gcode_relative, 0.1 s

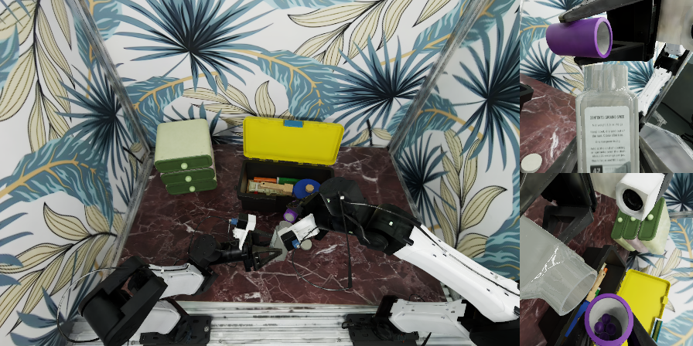R 232 -33 308, 50 58 -64, 51 40 76, 32. L 169 14 231, 7 -99 15, -91 0 42, 45. Camera -102 68 904, 61 -2 -79, -1 -100 1

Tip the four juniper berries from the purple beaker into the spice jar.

T1 G91 G1 X-1.0 Y0.3 Z-0.3 A-1.2 B-1.5 C0.0 S0.0
T2 G91 G1 X0.0 Y0.0 Z0.0 A0.0 B0.0 C0.0 S0.0
